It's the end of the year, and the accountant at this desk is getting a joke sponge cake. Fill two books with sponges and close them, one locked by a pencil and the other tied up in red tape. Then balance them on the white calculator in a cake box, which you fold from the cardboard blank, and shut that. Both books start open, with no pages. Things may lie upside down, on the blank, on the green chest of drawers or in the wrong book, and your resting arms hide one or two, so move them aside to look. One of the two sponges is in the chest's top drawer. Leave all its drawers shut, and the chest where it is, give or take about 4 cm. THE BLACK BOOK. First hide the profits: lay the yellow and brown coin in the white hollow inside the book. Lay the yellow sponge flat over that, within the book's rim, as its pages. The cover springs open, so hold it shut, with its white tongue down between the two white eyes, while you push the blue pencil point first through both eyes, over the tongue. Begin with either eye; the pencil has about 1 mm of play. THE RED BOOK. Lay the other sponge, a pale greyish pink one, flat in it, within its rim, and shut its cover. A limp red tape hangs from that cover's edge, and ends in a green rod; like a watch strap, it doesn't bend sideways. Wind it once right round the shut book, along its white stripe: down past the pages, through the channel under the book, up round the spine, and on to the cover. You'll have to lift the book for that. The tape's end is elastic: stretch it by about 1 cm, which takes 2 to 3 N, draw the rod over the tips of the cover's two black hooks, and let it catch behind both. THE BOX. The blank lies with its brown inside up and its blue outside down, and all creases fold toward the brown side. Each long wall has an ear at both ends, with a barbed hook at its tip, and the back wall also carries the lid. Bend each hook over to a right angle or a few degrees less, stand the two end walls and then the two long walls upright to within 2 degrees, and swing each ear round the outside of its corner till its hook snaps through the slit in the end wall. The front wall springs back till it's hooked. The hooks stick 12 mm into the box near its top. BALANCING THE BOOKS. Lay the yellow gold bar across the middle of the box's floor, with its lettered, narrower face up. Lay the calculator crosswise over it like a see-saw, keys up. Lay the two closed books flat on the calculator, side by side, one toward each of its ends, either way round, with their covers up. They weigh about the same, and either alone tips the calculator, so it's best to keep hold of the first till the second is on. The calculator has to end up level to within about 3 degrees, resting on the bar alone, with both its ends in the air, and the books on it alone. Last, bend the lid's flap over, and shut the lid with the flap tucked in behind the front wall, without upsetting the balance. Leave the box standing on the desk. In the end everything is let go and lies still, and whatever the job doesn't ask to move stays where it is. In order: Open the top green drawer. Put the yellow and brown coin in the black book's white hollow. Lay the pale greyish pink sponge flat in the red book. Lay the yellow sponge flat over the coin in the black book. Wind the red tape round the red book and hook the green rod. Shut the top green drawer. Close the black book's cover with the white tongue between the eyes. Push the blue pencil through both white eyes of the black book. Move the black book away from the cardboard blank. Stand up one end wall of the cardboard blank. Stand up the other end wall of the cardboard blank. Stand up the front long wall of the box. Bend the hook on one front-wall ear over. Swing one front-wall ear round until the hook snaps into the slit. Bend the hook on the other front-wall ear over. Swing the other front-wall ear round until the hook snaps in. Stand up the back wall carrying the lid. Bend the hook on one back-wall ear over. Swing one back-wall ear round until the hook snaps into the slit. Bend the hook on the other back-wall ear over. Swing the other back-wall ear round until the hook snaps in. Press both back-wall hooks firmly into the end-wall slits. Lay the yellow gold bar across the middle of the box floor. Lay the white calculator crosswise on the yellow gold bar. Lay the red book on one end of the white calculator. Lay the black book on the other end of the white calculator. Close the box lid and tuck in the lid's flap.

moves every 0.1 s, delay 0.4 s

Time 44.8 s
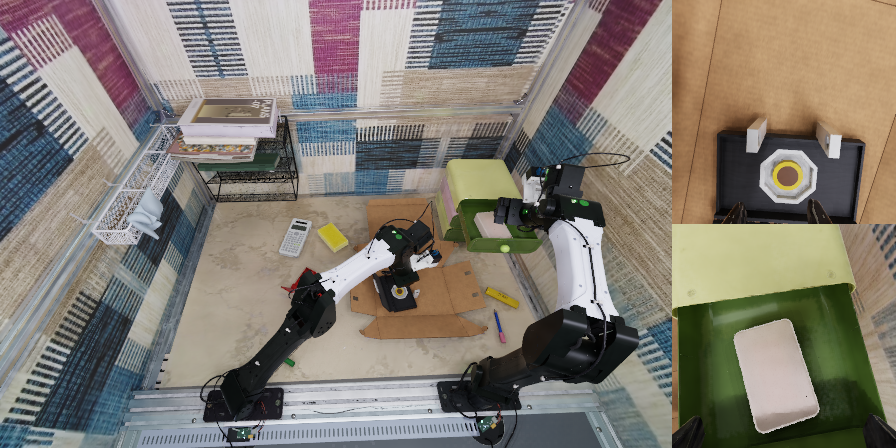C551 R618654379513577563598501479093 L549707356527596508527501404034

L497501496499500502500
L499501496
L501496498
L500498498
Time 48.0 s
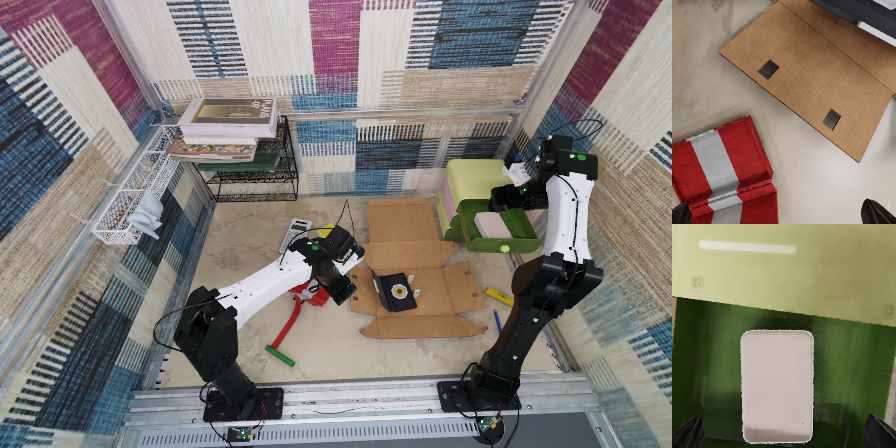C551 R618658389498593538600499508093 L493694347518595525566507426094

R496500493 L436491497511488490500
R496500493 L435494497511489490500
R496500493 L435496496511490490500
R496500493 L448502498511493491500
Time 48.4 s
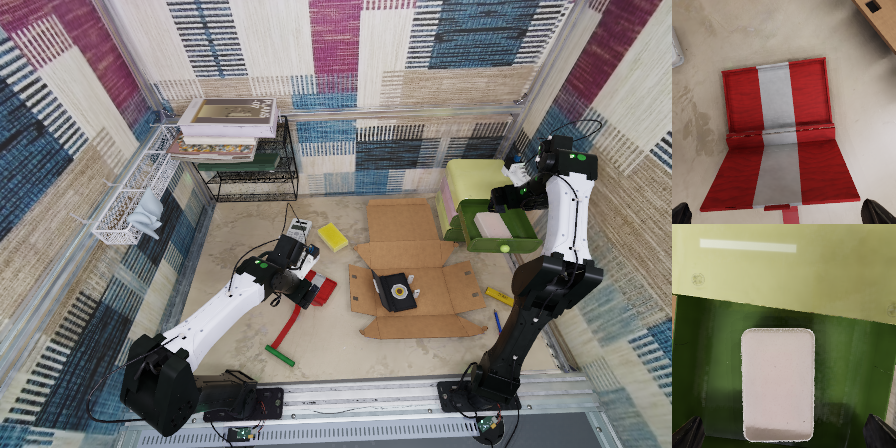C551 R618658389498593537600499508093 L467693344517592536583506444094

R496500494 L462509499510497492500
R497500495 L483511502509502494500
R497499496 L494509505509504495500
R498499496 L502501508509505497500
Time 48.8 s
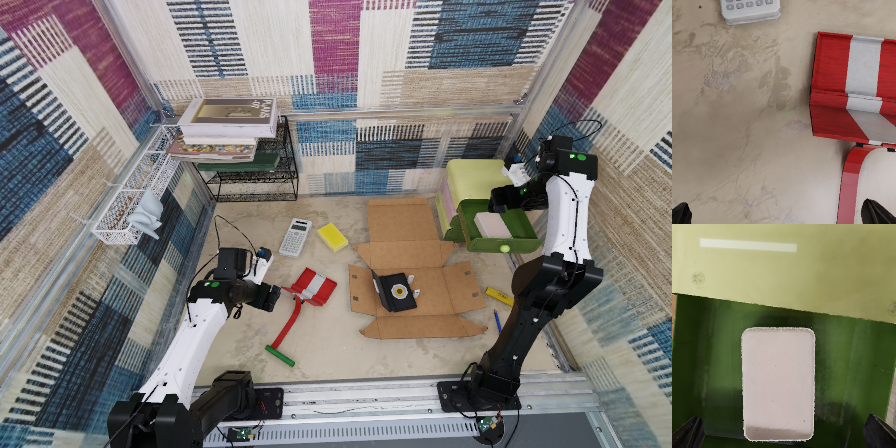C551 R618658389498593537600500508093 L440693342514587547594503467094

R497499496 L504496508509505498500
R498499496 L503493508507504500500
R498499496 L502494506504502500500
R498499496 L502494505504502500500
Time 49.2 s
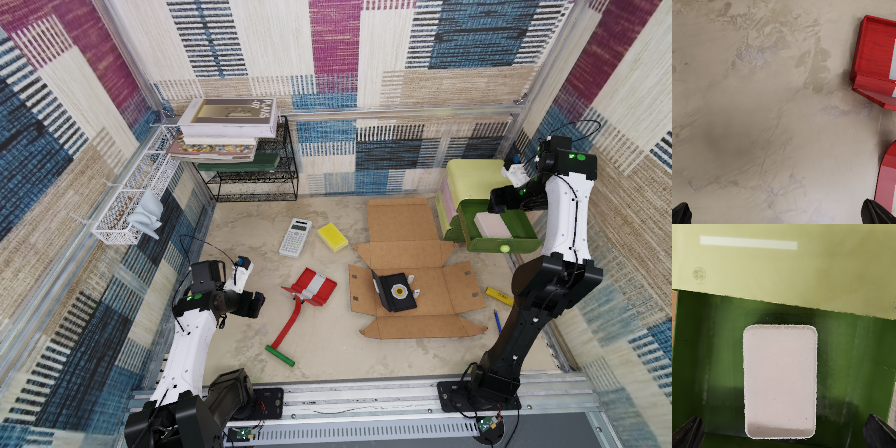C551 R618658388497593536600500508093 L432699339516585550596498473094

R498499497 L502494505503502500500
R498499497 L502494505503502500500
R498498497 L502494505504502500500
R498498497 L502494505504502500500
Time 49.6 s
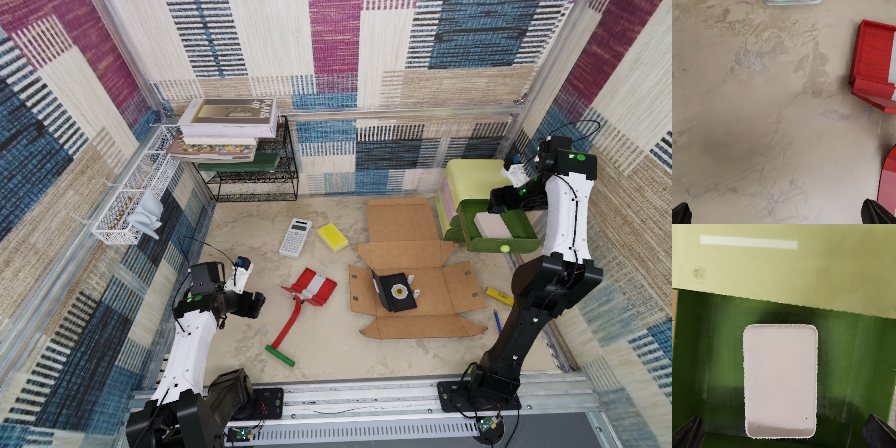C551 R618659388497593536600500508093 L432700340517584552596498472094

R498498497 L502494505504502500500
R498498497 L502494505504502500500
R498498497 L502494505504502500500
R498498497 L502494505504502500500
R498498497 L502494505504502500500
R498498497 L502494504503502500500
R498498497 L501495503
R498497497 L501496502
R498496498 L501496502
R498496498 L501496502
R498496498 L500496502
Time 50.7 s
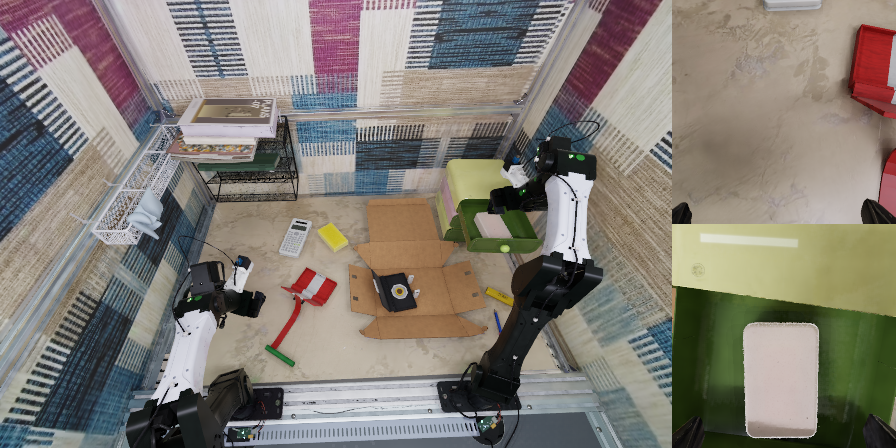C551 R618659388497594535600500508093 L432699341518583553596498471094

R498496498 L500496502
R499496498 L500496502
R499496498 L500496502
R499496498 L500496502
R499496498 L500496502
R499496498 L500496502
R499502497 L500497502
R499508497 L501497502
R499518498 L500497501
R501523503502499499500 L500497501
R503524508503500498500 L500497501
R504521512503500498500 L500497501
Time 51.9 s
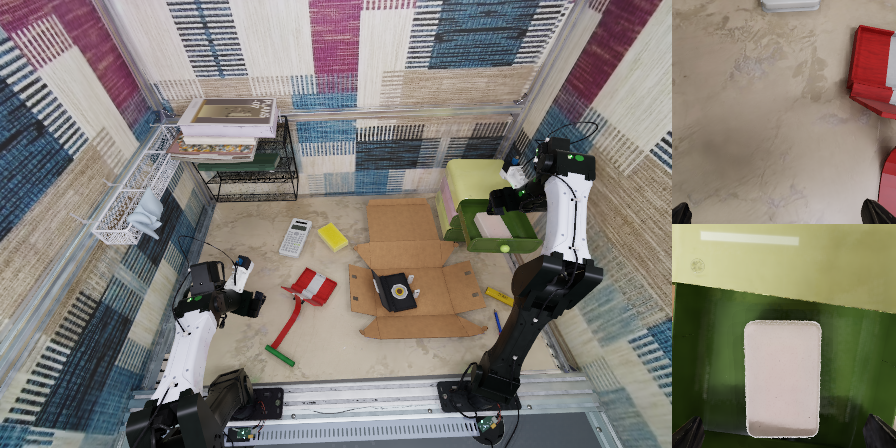C551 R617661387497594533600501508093 L432699341518583553596498470094

R504516513504500498500 L500497501
R503508511504500498500 L500497501
R502506510504500498500 L500497501
R501505509503500499500 L500497501
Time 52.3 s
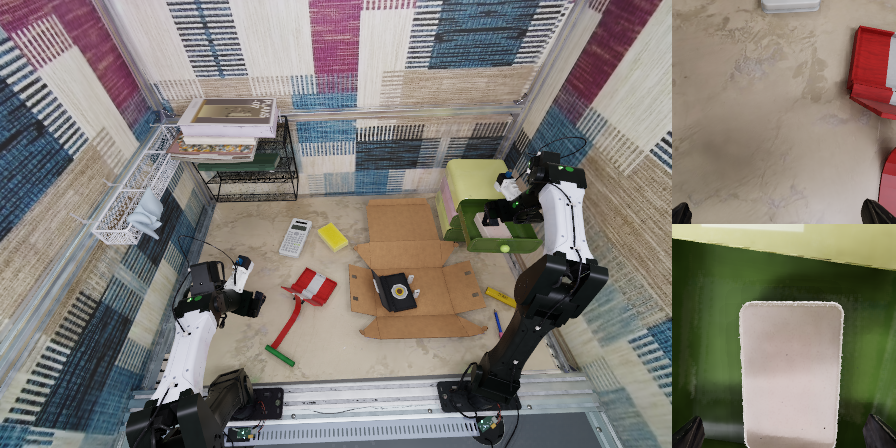C551 R617670384496596529600502508093 L432699341518583553596498470094

R500506507 L500497501
R500506507 L500497501
R500508506 L500497501
R500508506 L500497501
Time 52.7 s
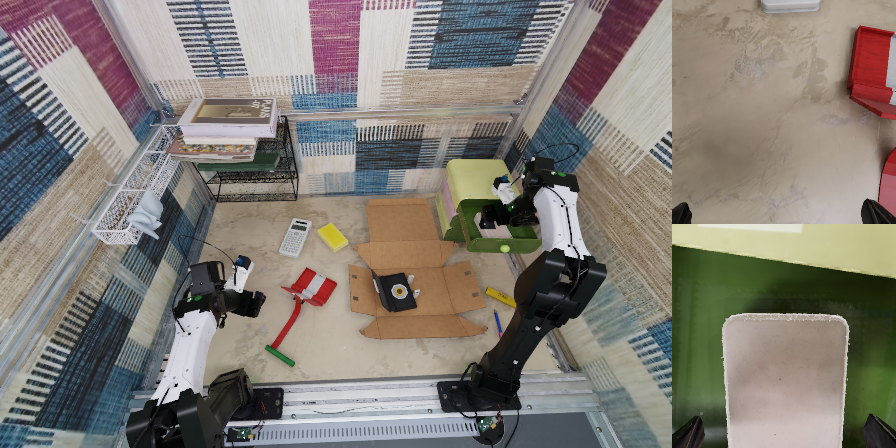C551 R617675386496595530600501508093 L432699341518583553596498470094

R500505506 L500497501
R500502505 L500498501
R500500505
R500501503
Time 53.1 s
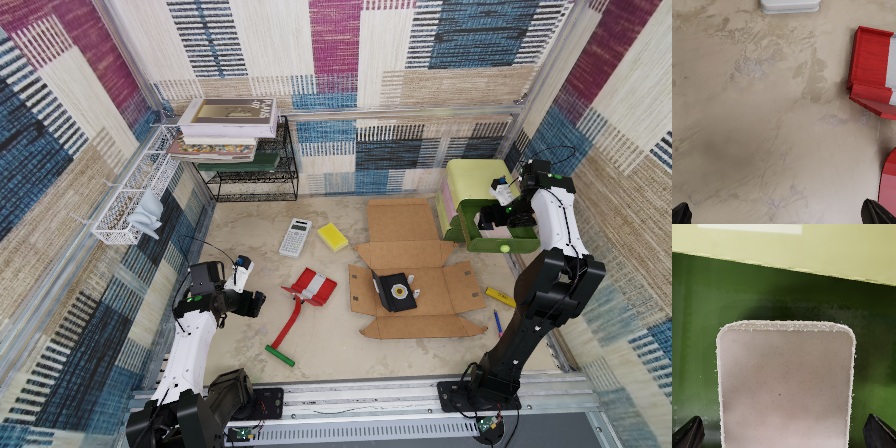C551 R617677387496595530600501509093 L432699341518583553595498470094

R500503503500500501500
R500503502
R499502502
R500502502
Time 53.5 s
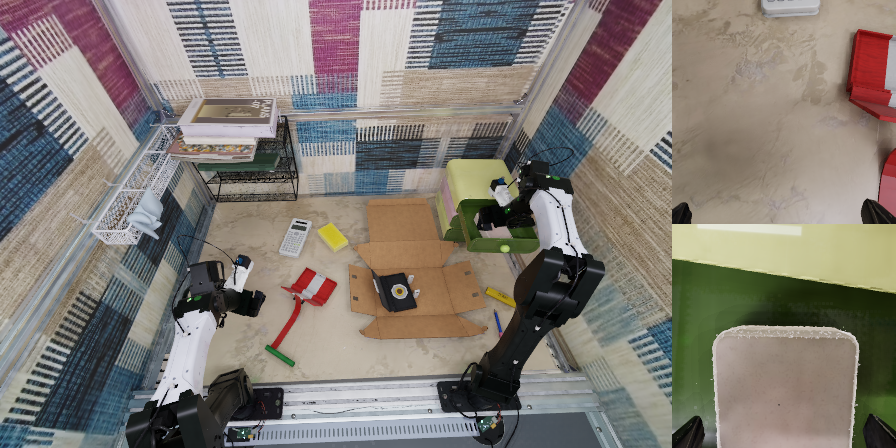C551 R617678388497595531600501509093 L432698342518582554595499470094

R500502502
R499502502
R499502502
R499502502
R500502502
R499502502
R499502502
R500502502
R500502502
R499502502
R499505503499500501500
R499507505498500502500
R499507505
R499506505
R499504502499500501500
R499501500
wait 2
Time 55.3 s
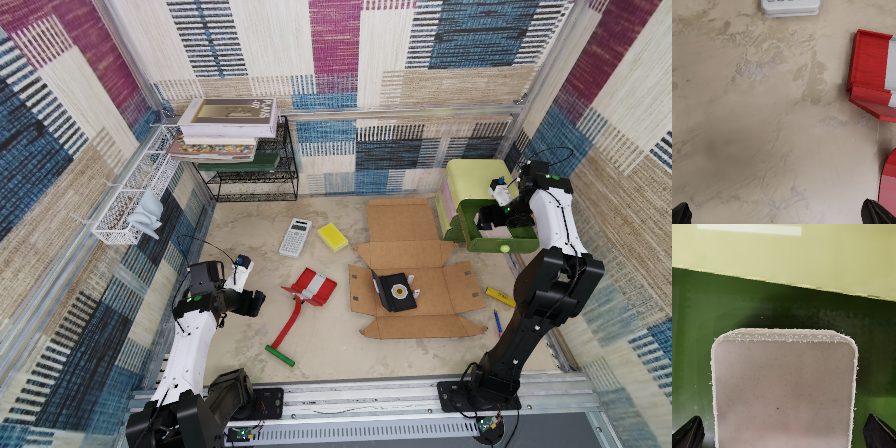C551 R617678389497595531600501509093 L432698342518582554595499470094

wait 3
R499501502
R500501502
R500502502
R499503501
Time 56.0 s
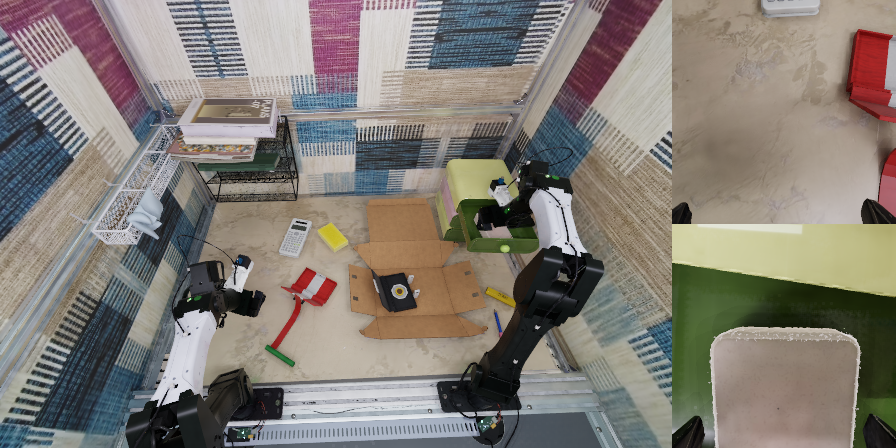C551 R617678388496595530600501509093 L432698342518582554595499470094

R499503501
R499503501
R499503501
R499503501
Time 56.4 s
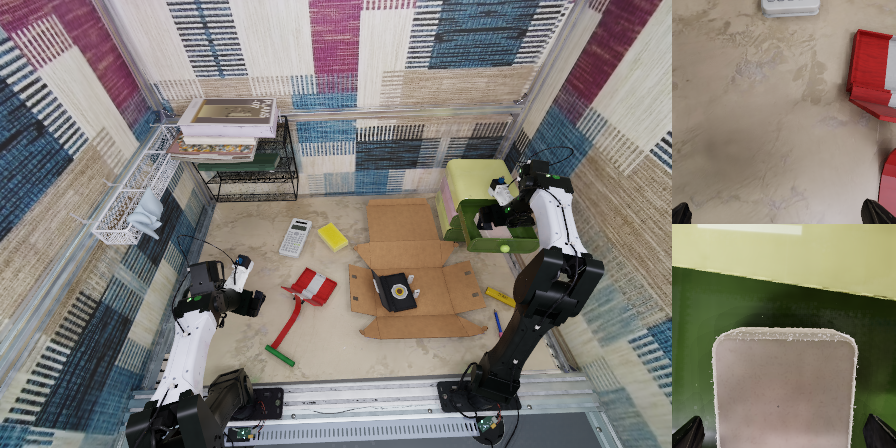C551 R617678388496595531600501509093 L432698342518582554595499470094

R499505502
R499507503500500501500
R499506503
R499505503
R500503502
R500501500
R501501500
R501502501
R501502501
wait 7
R501501500500500499495
R501500500500500499495
R501501499500500500490
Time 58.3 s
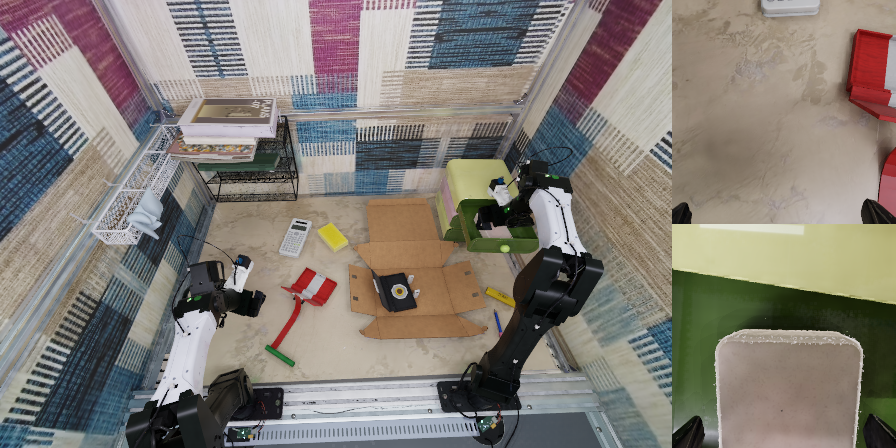C551 R617678389495595530600502509093 L432698342518582554595499470094

R501501499500501500490
R501501499500501500490
R500501499500500500490
R500501498500500500490
R500501498499500500490
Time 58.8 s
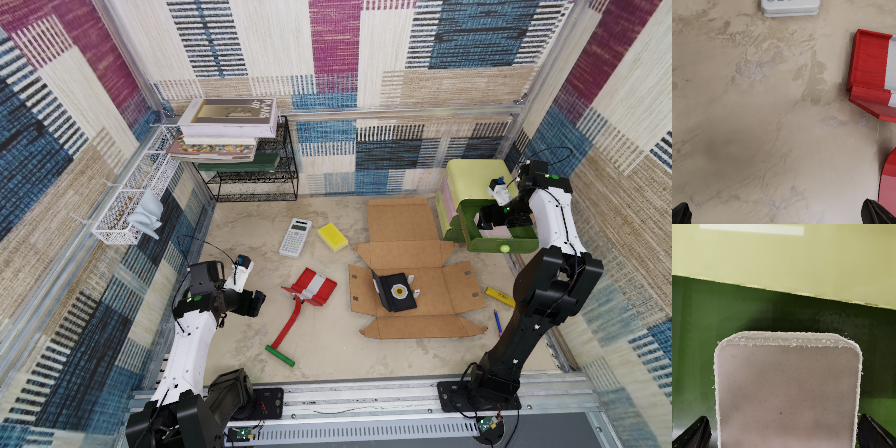C551 R617678389496595531600502509083 L432698342518582554595499470094

R500501498499500500490
R500501498499500500490
R500501498499501500490
R500501498499501500490
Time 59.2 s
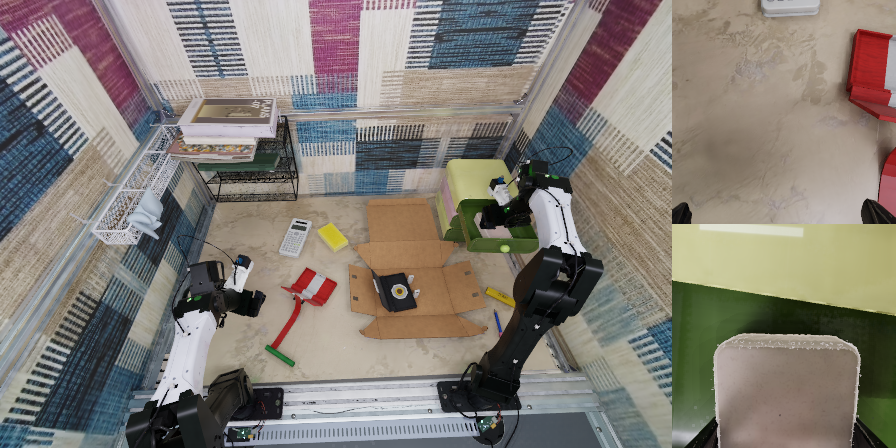C551 R617678389496595531600501509068 L432698342518582554595499470094

R500501498499500500495
R500501498499500500495
R500501498499500500495
R500501498499501500505
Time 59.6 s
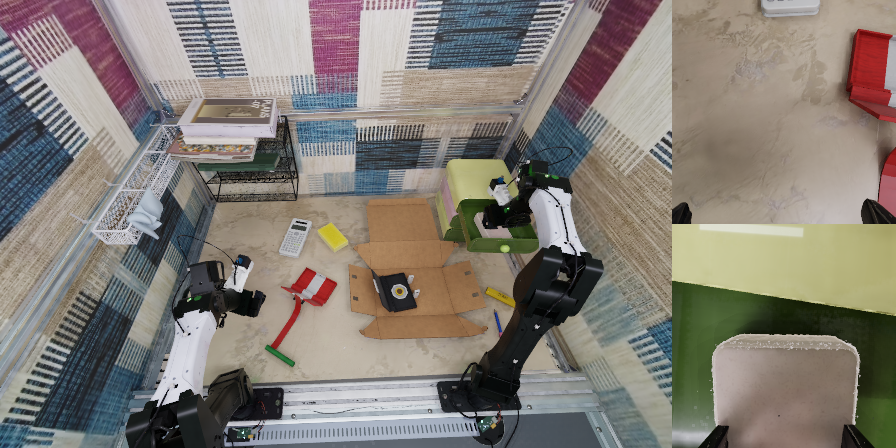C551 R617678389496595531600501509059 L432698342518582554595499470094

R500501498
R500501498
R500501498
R500501498
R500501498
R500501498
R500501498
R500501498
R500501498
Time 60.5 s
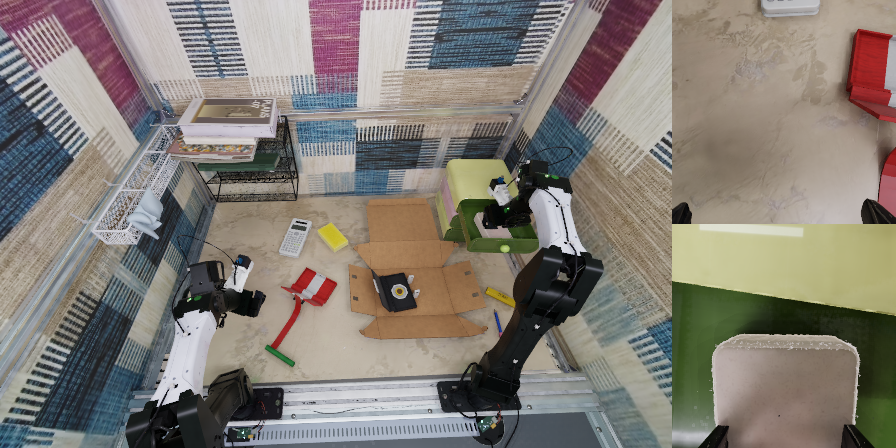C551 R617678389496595531600502509059 L432698342518582554595499470094

R500501498
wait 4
R500490499
R500480499501499499500
R500463500503499499500
R501451503505499499500
R489436500509496498500
R477428494512494497500
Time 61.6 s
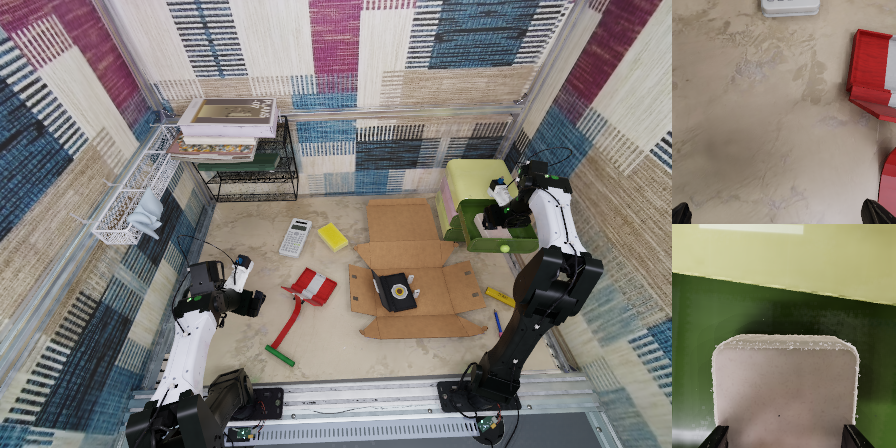C551 R617678388496595530600502508059 L432698342518582554595499470094

R453446483507491498500
R435463477502490498500
R425476476501490499500
R424481481503490500500
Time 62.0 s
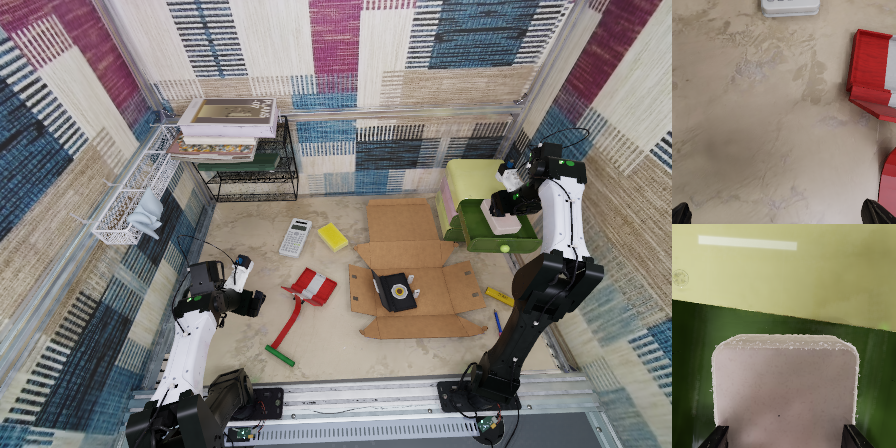C551 R617662390498593538600499509059 L432698342518582554595499470094

R428485485505492500500
R429486489506492501500
R429486491507492502500
R428484493508493503500
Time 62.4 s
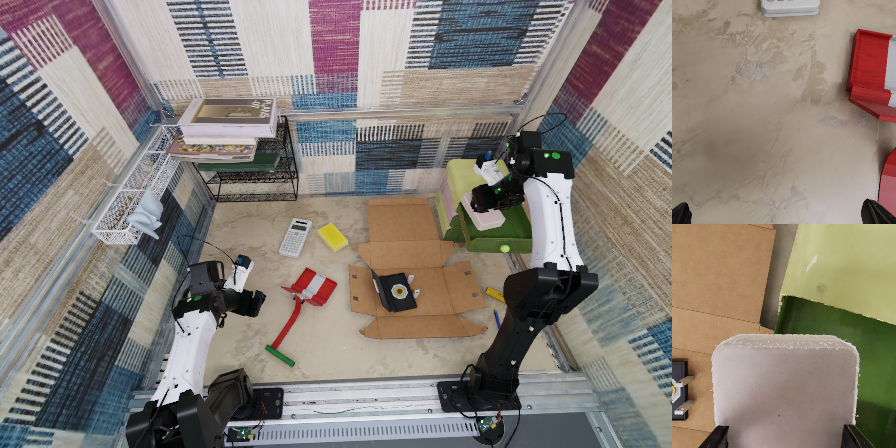C551 R595653385494592538597497523059 L432698342518582554595499470094

R428484492510493504500
R428483492511493505500
R427483492513493508500
R427480494515493510500
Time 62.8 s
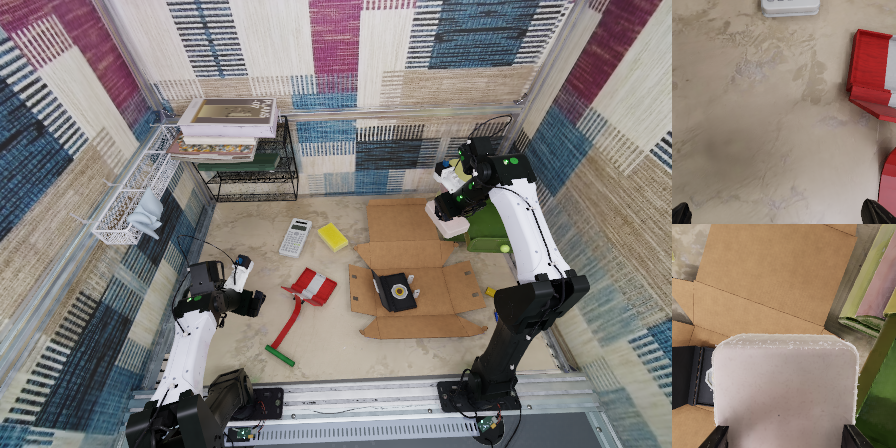C551 R569653380488593535593498536059 L432698342518582554595499470094

R426480495516493512500
R424477496518492514500
R419485500516492514500
R415492504514492513500
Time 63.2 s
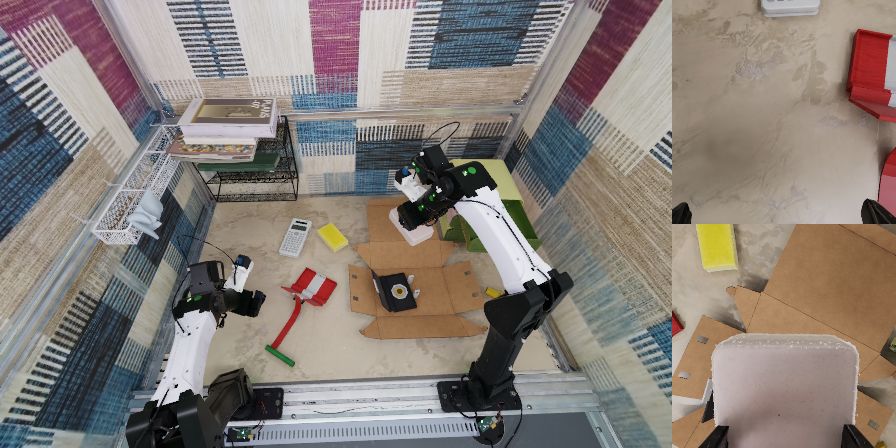C551 R544654374481591536588499548059 L432698342518582554595499470094

R413488505513492513500
R411487506511492513500
R414488502509491511500
R419490497507491510500
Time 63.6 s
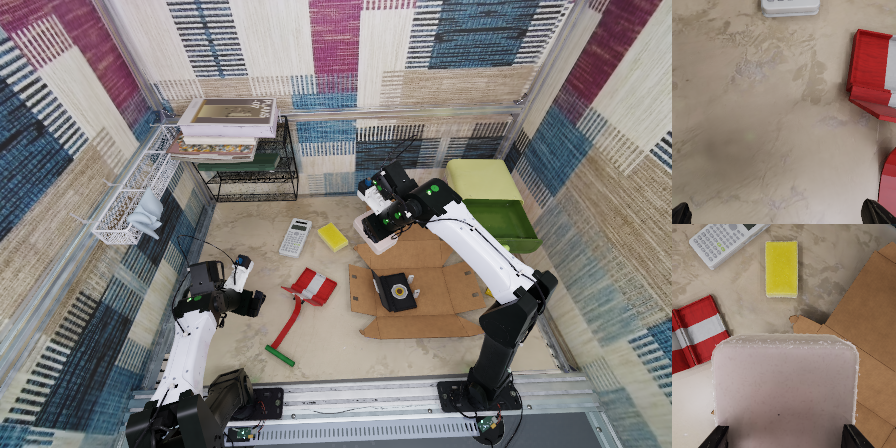C551 R519655369469586540581502559059 L432698342518582554595499470094

R433514495506489507500
R445539494505488504500
R467559496498487496500
R477560500495486491500
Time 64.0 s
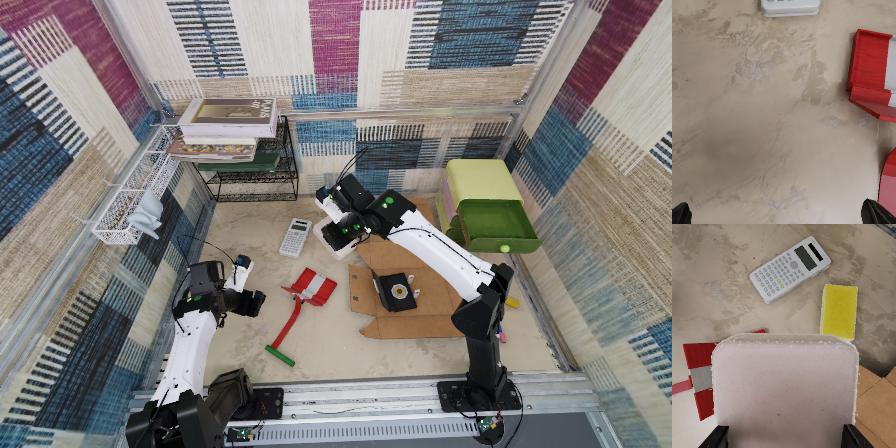C551 R492657366458582540573504568059 L432698342518582554595499470094

R484558505492485489500
R491563504490485485500
R498558502491486487500
R502551500492487489500
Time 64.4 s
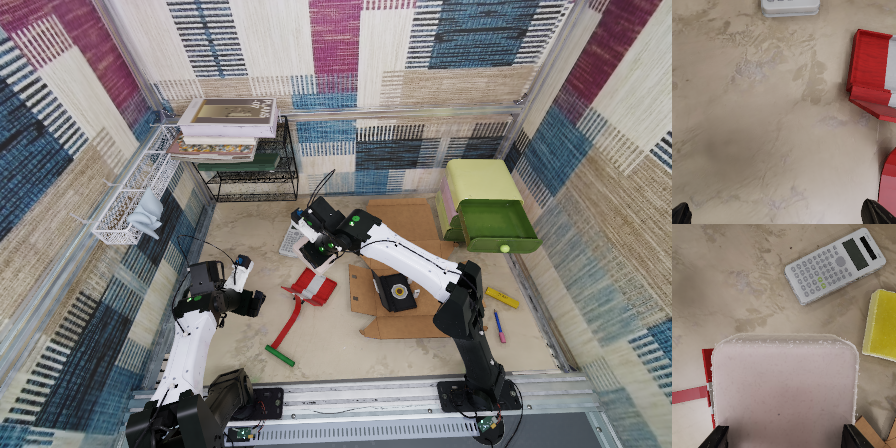C551 R479674362459585532565503576059 L432698342518582554595499470094

R503534499494490493500
R499521501497492497500
R496507503499494500500
R496498504501496502500
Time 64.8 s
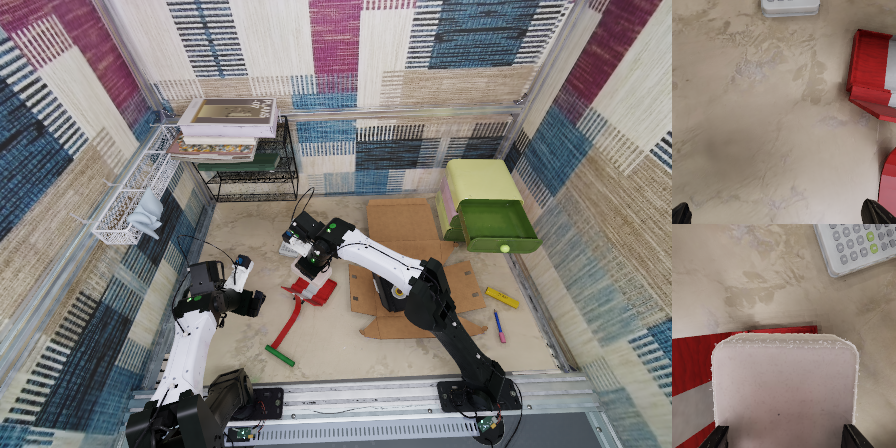C551 R476697362470594518556502583059 L432698342518582554595499470094

R495489505503497504500
R494484506504499505500
R495484506504499504500
R495484507504499504500
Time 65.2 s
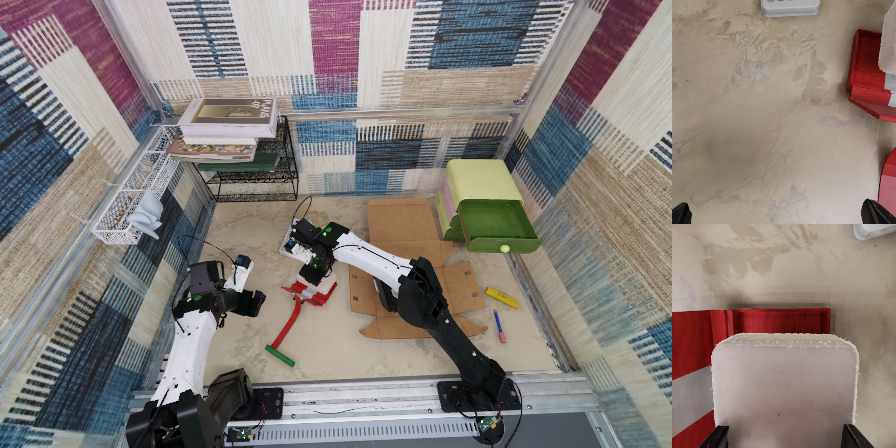C551 R478706361477597511552502586059 L432698342518582554595499470094

R495484507504499505500
R495484507504499505500
R495484507504499505500
R496484507504499504500
R496484506504499504500
R496485506504499504500
R496484506503499504500
R496484506503499504500
